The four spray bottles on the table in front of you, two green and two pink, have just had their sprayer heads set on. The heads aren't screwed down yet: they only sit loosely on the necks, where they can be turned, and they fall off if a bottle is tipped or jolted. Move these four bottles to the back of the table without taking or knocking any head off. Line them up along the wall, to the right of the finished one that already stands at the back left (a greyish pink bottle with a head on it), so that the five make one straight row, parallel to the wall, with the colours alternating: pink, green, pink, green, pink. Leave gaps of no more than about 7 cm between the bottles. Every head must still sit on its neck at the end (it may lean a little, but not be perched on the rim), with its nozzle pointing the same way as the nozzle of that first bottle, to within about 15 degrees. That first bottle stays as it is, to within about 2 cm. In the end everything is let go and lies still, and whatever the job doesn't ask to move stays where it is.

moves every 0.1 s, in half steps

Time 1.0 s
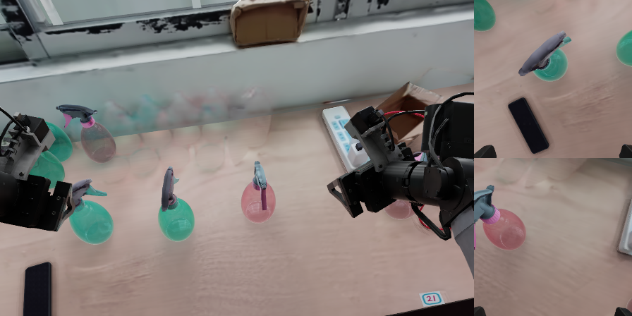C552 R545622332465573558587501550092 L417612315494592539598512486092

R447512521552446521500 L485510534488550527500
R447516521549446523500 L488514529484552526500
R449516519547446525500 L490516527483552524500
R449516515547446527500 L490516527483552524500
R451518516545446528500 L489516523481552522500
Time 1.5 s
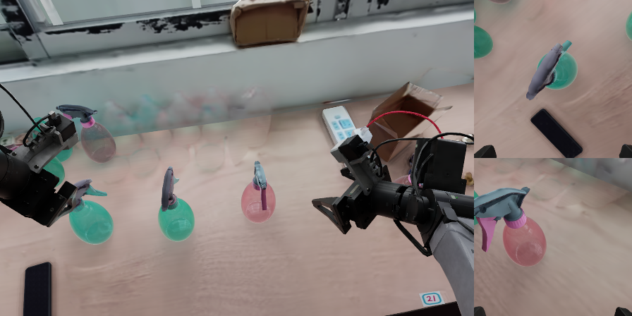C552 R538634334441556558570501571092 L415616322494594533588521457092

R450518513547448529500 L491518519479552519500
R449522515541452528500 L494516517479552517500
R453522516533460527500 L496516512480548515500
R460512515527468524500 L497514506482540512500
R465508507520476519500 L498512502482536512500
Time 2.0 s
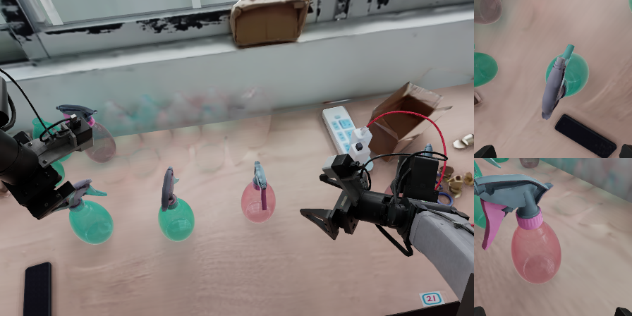C552 R532647337422539549553501585092 L413620329494596528569524432092

R466504497514480516500 L498510500483532510500
R469504494508484513500 L500508500485530508500
R473506492504486513500 L501508496485526506500
R475506491500488512500 L503506494485522506500
R477500489500490512500 L503504492487516504500
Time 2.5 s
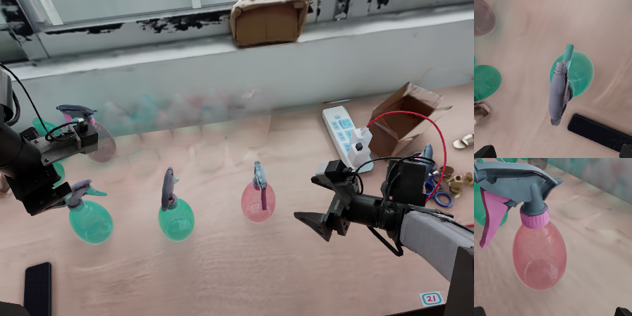C552 R529650338419536546549499587092 L412622331494597525559524423092

R481494489500492512500 L503506494487518504500
R483490490500492512500 L501508496487520504500
R483488490498492512500 L500508500489524505500
R484490488498492512500 L500510502489524505500
R484490488498492512500 L500508498490518503500
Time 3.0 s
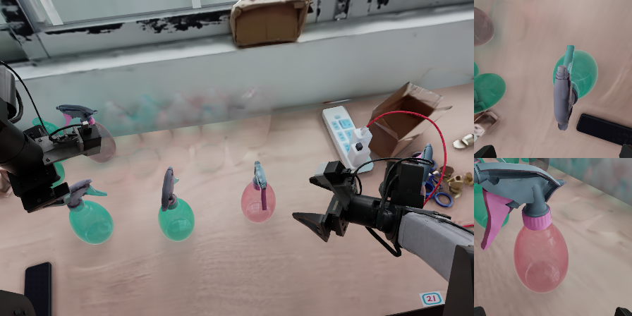C552 R528650338418535546549499587092 L411623333494597524550524417092

R487492490499492510500 L501504494492512503500
R491494493499494506500 L501502490492508501500
R497496495 L502502488492506501500
L502502488492506501500
L502502488492504501500
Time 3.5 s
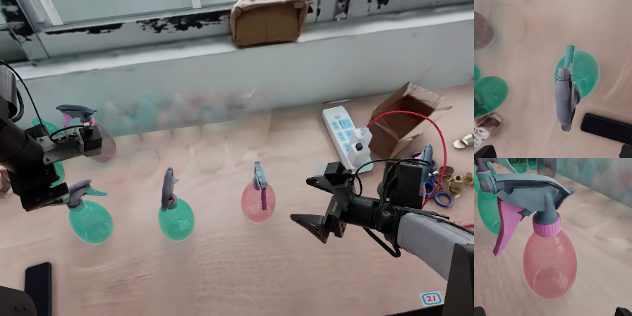C552 R526649337415532543546502589092 L411623333494597523546523415092

L501502490492502501500
L501502490494502499500
L501502494
L503502496
hold
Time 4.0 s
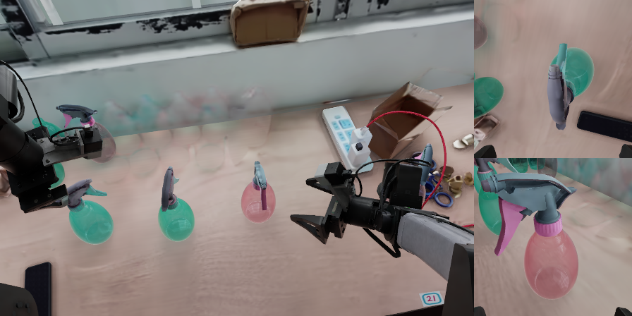C552 R526650336415532542546502589092 L411623332495598521545521413092

hold
R501498504
R501498504
R501498504
R501498504
R501498504
hold
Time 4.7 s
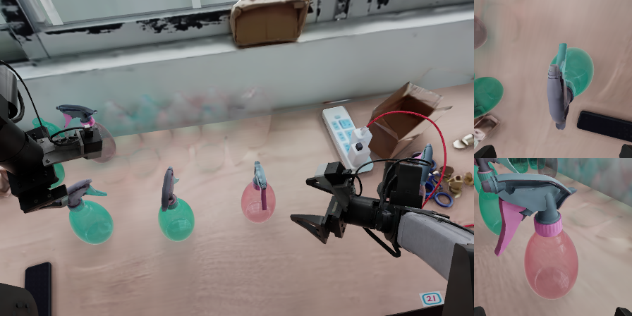C552 R526649336415532542545502589092 L411623332495598521545521413092

hold
hold
hold
R496500532516508500500 L490516501494496499477
R492500561532514500500 L479532503490494497477
R476526557528514504500 L480560497480494495470
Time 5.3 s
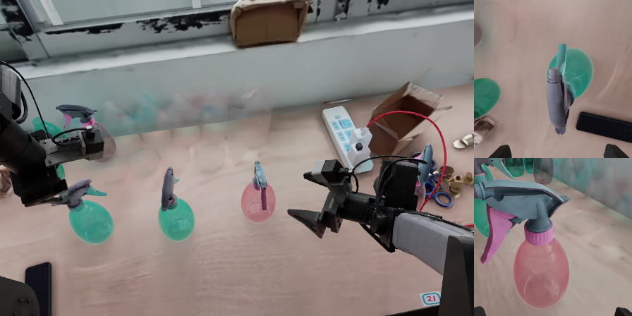C552 R525650341416528545546496589092 L411627333496598517545517413065

R464548541517512508500 L487576492475494492481
R468542528513510510500 L490570486475494492490
R464538523511510512500 L493560491479496493482
R463538521509510511500 L496550497483498494482
R470528516507508509500 L499534496486498496491
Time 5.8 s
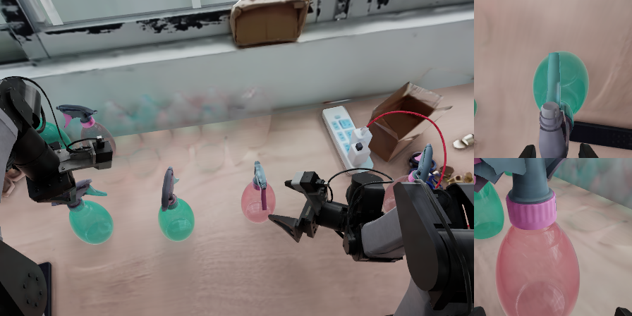C552 R515664344414524545546499589092 L410638334499600505546505411033

R472516524509508509500 L499518494492498497500
R473502537515508510500 L497504492
R469508536511508510500 L497498490
R469506534511508510500 L497498490
R476498529511510510500 L497498492
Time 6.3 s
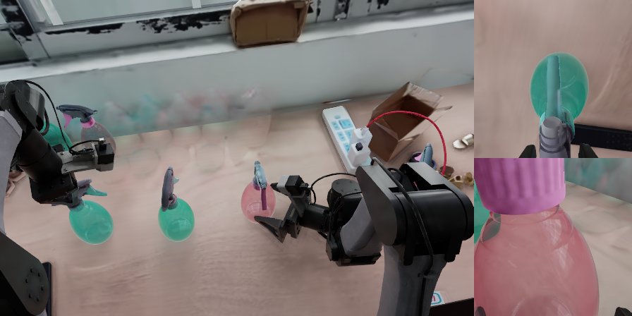C552 R508669347412519544545501589092 L410640334499600504546504411033

R480496526509508507500 L499498492
R485492522507508507500 L499498492
R487492520507508505500 L499498492
R492496511503508505500 L499498492
R498502502501506504500 L499498494
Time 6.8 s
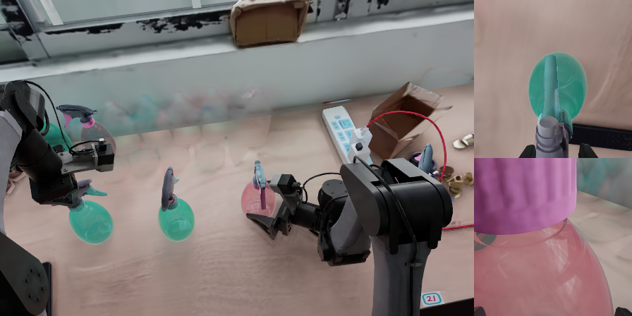C552 R504670349412516544545500590092 L410640334500600503546503411033

R501502496499506504500 L499498496
R501504490497504504500 L499498496
R500504488
R500506488
R502506488
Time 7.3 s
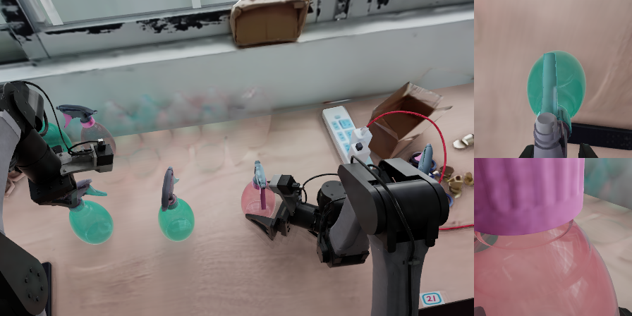C552 R503670348411515544544501590092 L410640333500600503546502411033

R504506488
R503506490
R503504490
R503506490
R503504494
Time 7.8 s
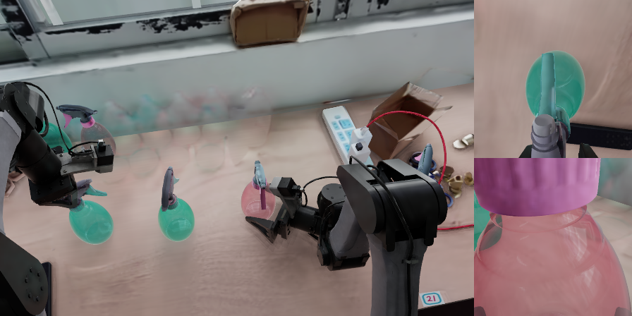C552 R504671347411515544544502590092 L410640333500600502546502411033

hold
R502498502
hold
hold
hold
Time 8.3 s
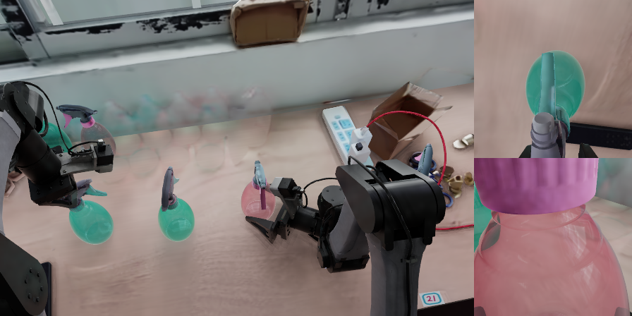C552 R504670347412515545546502589092 L410640333500600502546502411033

hold
hold
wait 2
R500502500498498500491 L500502502500500500490
R500502500498498500491 L500502500500500500490
R500502500498498500489 L500502500500500500488
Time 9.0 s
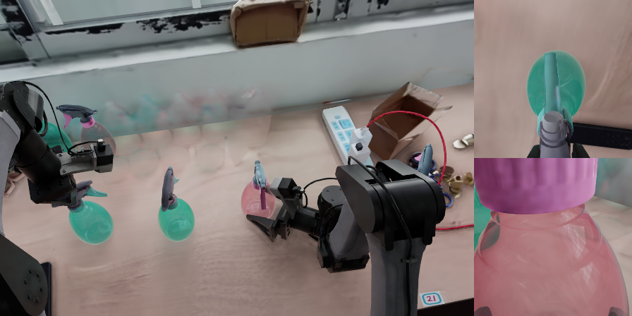C552 R504670347412515546546502589082 L410640333500600502546502411022

R500500500498498500493 L500502502500500500492
R500502500498498500488 L500500502500474500494
R500500500498498500491 L500500502500448500495
R504496499496508499492 L500500502500410498495
R510492497492516499493 L500500502503382496505
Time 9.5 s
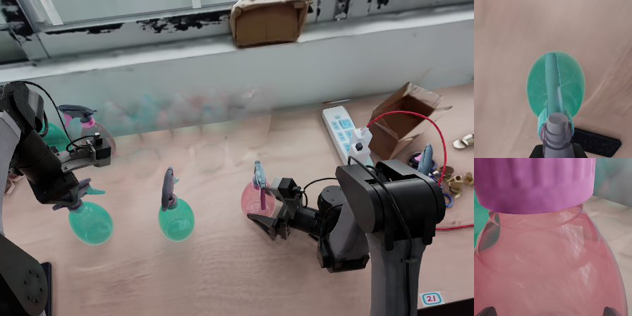C552 R504670347412515546547502588076 L410640333500600502568502426021

R515486508490526499490 L500500502503362496500
R520480519488534498490 L500500502503352496500
R523466550496540499490 L499498504503354496500
R529450571504544501490 L499498504503356496500
R527450568510538501504 L499498504503386496500
